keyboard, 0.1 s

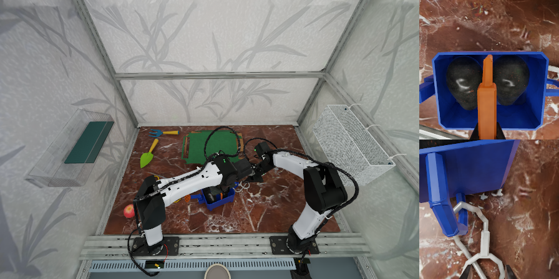R 174 821 422, -59 81 -7, -18 -5 98, 29. L 35 722 337, -9 96 28, 93 -2 37, 12. Camera 882, 0 76 65, 100 1 0

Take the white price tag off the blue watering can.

L> x12
